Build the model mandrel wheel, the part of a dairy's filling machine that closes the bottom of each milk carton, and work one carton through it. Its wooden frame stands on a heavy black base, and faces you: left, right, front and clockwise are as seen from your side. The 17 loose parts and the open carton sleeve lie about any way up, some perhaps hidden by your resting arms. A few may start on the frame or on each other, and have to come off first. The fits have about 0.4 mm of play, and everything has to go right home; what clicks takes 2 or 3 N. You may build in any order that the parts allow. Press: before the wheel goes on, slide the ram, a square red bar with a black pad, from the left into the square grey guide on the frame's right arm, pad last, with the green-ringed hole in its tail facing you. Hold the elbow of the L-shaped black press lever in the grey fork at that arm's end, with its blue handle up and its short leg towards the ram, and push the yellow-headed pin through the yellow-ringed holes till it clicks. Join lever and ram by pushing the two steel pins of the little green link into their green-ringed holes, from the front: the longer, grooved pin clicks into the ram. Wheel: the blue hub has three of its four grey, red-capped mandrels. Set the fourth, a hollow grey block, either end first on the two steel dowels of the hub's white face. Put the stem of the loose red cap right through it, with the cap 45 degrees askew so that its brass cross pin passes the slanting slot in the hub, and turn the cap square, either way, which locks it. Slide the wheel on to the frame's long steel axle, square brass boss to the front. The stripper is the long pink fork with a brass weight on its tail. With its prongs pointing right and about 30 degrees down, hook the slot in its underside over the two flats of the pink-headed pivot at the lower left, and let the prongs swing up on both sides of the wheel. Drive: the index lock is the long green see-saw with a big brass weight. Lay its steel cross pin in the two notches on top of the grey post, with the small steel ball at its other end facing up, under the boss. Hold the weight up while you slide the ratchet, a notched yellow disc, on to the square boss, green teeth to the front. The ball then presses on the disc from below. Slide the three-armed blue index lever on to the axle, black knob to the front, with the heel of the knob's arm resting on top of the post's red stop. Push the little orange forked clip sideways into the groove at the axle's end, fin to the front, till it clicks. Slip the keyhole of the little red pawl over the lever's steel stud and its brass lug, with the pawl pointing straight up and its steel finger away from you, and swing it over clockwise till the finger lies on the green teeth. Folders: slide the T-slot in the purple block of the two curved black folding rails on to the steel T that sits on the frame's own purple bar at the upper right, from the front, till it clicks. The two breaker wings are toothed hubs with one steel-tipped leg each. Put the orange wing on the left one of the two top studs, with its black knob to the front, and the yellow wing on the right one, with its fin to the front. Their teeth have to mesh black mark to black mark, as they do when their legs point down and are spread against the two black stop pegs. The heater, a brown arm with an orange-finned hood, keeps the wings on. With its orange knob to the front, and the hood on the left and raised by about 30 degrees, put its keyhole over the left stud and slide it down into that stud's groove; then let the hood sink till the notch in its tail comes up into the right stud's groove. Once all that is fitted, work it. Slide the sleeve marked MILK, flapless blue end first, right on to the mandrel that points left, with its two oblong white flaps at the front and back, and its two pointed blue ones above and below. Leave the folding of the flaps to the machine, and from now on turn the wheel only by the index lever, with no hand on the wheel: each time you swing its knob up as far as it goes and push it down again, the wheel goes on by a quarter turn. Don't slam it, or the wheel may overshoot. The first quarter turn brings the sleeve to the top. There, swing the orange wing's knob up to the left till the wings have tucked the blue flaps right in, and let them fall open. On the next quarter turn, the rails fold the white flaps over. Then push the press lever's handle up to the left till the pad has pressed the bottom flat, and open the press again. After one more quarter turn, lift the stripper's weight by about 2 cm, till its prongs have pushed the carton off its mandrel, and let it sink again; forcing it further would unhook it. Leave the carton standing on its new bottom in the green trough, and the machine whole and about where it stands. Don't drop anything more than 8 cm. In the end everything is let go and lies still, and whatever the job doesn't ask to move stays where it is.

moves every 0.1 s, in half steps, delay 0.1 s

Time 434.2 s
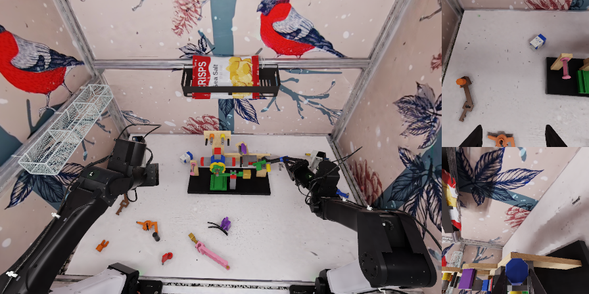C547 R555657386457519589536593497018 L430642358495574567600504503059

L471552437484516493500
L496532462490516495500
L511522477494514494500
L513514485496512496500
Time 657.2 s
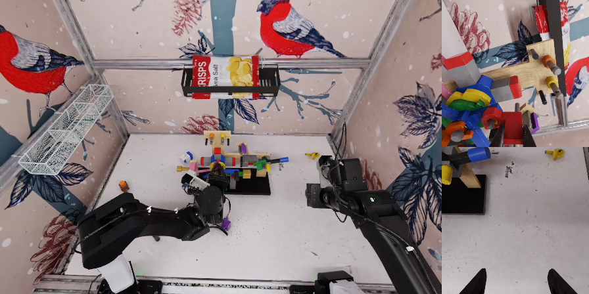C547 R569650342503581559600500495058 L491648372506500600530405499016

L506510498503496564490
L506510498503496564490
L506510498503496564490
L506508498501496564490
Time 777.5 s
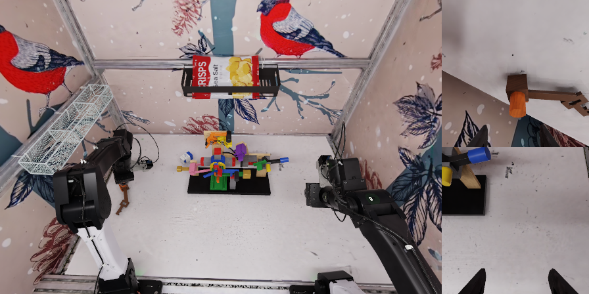C547 R568650343503581559600500495059 L389680381463592513538528412048

R502496498
R500496498
R500496498
R500496498
R500496498
R500496498
R500496500
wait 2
L496508502
L492514506
L490528507500500502500
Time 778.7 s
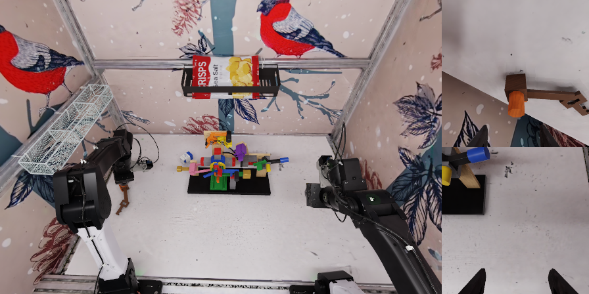C547 R569650343504581559600500494059 L389681381463592513538528412048

L486534507
L484534507
L487522511
L489516511
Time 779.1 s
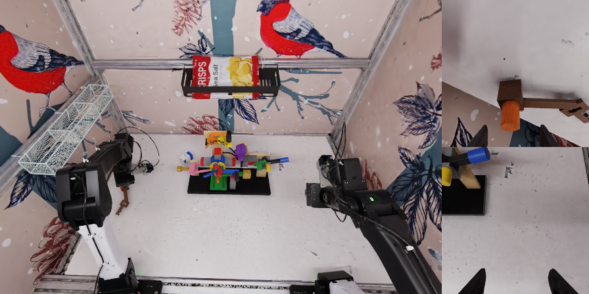C547 R569650343504581559600500495059 L388686380462592510538525411048

L489516511
L488518509
L488520507502500500500
L490516507
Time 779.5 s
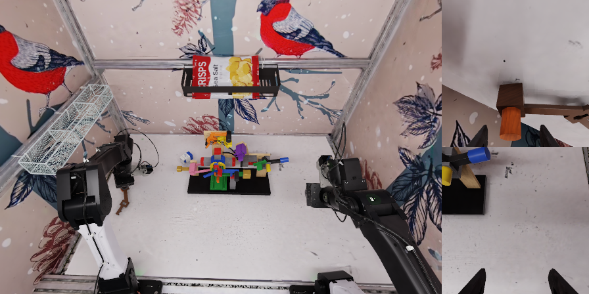C547 R569650343504581559600499495059 L387688381462592511538526411048

L492514504
L494514504500500500500
L494510504
L494508506
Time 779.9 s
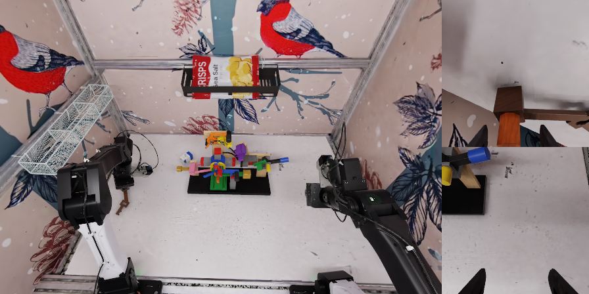C547 R569650343504581559600499495059 L386690380462592510537525411048

L496502506
L496500506
L496498506
L496498506
L496498506
L496498506
L496498506
L496498506
L496498506
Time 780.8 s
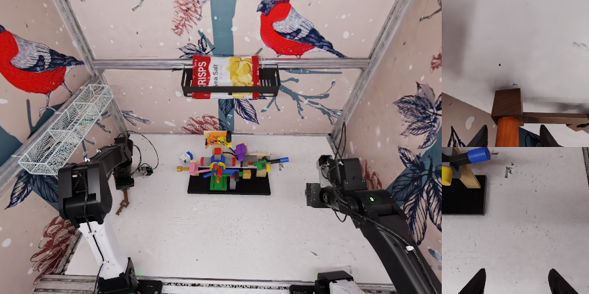C547 R569650343504581559600499495059 L386691380462592510538525411048

L498500504
hold
L500500502502500500462
L500500502502500500462
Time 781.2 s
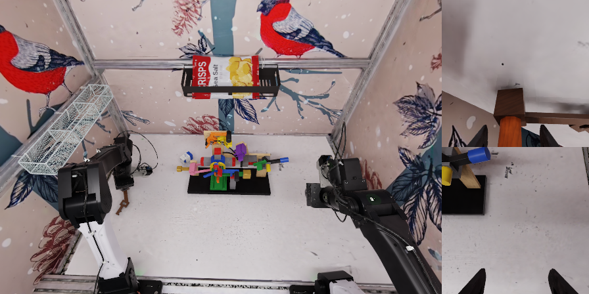C547 R569650343504581559600499495059 L385690381462592511538526411040

L500500502500500500478
L502502498500500500491
L502502498500500500491
L502502498500500500491
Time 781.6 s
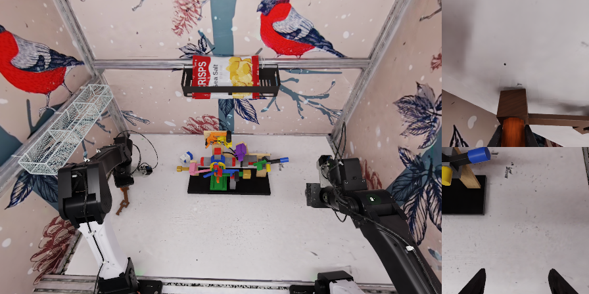C547 R569650343504581559600499495059 L385690381462592511538527411019

hold
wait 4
L502492496498502498490
L502484492496502498490
L510460497504496500490
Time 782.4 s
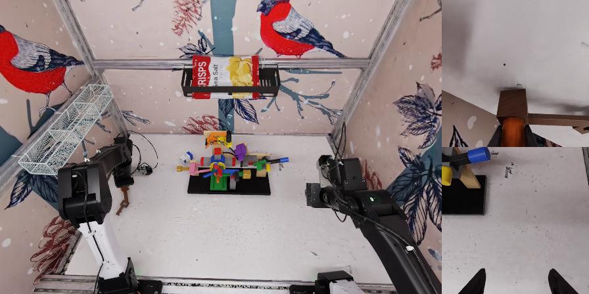C547 R569650343504581559600499495059 L385691381462592511538526411019

L518434507514490501490
L547404520538480500490
L572374534562470501490
L606358532582464492490
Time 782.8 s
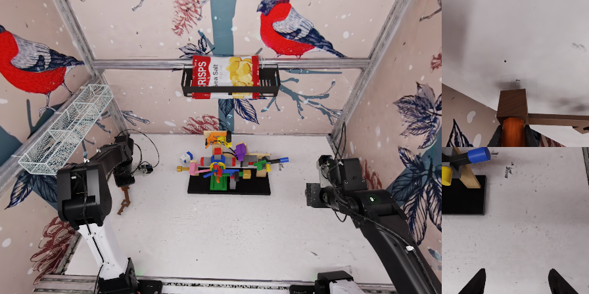C547 R569650343504581559600499495059 L389686381461591514541531414019

L621364522591460483490
L625378507594456469490
L622382500598456461490
L616384492597456447490
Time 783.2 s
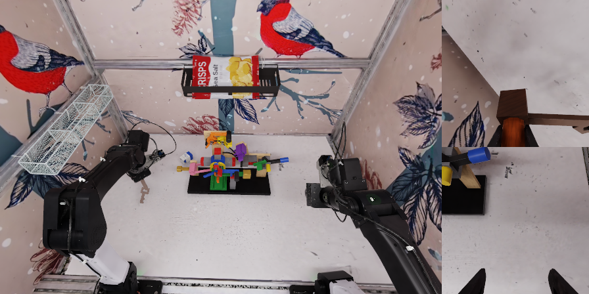C547 R569650343504581559600499495059 L409668382463582544554557438019

L611380484597458437490
L603382477594462425490
L596384469590464419490
L588392461581470410490
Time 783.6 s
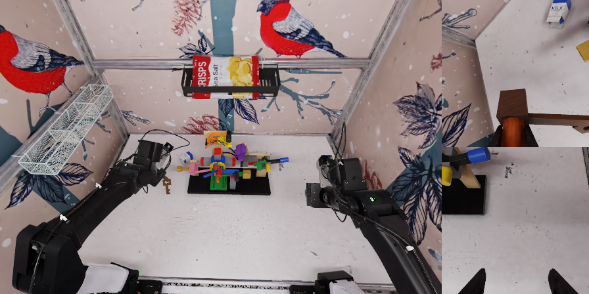C547 R569650343504581559600499495059 L428656376474567570576559472019

L582394458577474404490
L569400450569478398490
L563404447564482392490
L557406451557488395490
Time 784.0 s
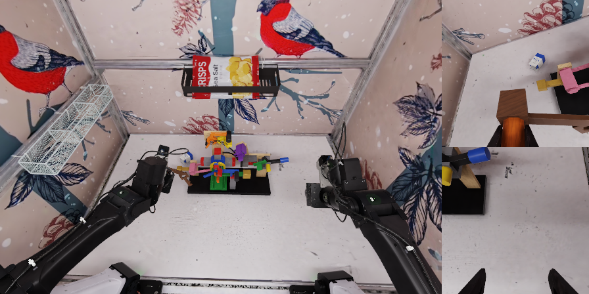C547 R569650343504581559600499495059 L442646366492549587596528493019

L556410457551492397490
L570418490540496418490
L581428520531498434490
L581444556520496457490
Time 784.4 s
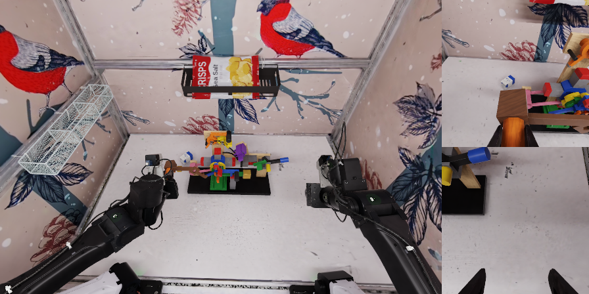C547 R569650343504581559600499495059 L452639359508531595599489496019

L578458576513496471490
L552446567515496477490
L529436551517496479490
L512428529519498477490
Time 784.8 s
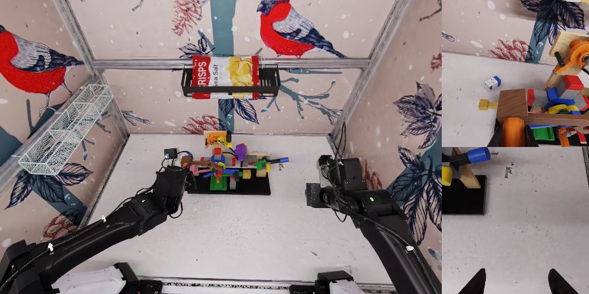C547 R569650343504581559600499495059 L463643368508533594599484497019

L509432520517498481490
L511444511515500483490
L511448509513500485490
L509450510513500485490
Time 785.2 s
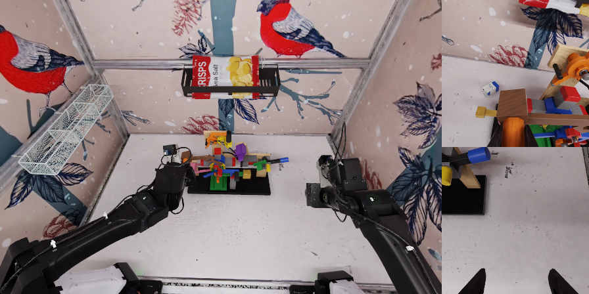C547 R569650343504581559600499495059 L463641370508530595598482498019

L508450508513500485490
L508450508513500485490
L508452508513500485490
L508452508511500487490
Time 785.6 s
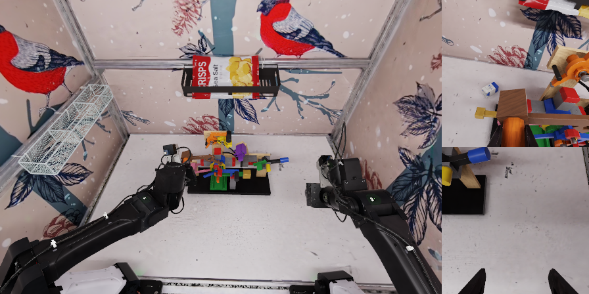C547 R569650343504581559600499495059 L463640371508530595598481498019

L508454508511500487490
L508454508511500487490
L508454508511500487490
L508454508511500487490
L508454508511500487490
L508454508511500487490
L506458506511500487490
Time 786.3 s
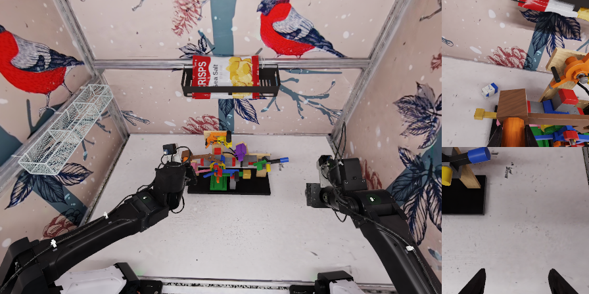C547 R569650343504581559600499495059 L464639371508529595598480498020

L504470504508500492490
L502484500504500496490
L500490500
L500492500
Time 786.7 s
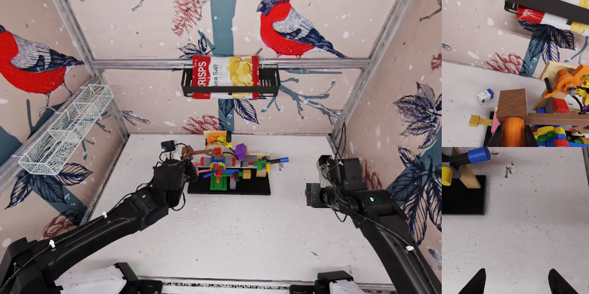C547 R569650343504581559600499495059 L464635372509525596597476497020

L500494500
L500494500
L500494500
L500494500
L500494500
L500494500
L500494500
L500494500
L500494500
L500494500
L500494500
L500496500
hold
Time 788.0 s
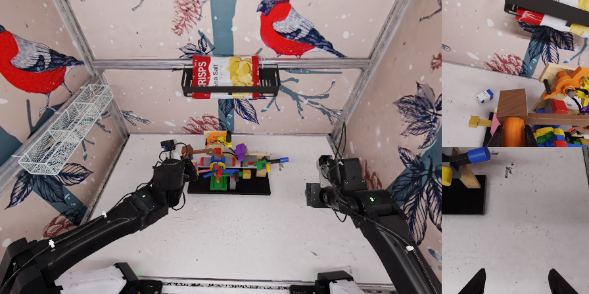C547 R569650343504581559600499495059 L464635372509525596597476497020

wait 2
L502500504500502500490
L503500510
L505502522
L503504528
L505506526
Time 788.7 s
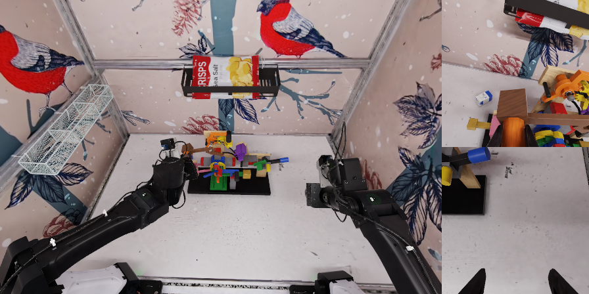C547 R569650343504581559600499495059 L464634373509524597597475497020

L505506520
L505502518
L503500520
L503502520
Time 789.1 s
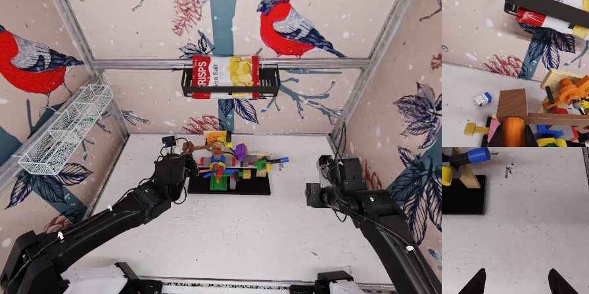C547 R569650343504581559600499495059 L465635377509525596597474497020

L503502520
L503504516500504504490
L503504512
L502502508
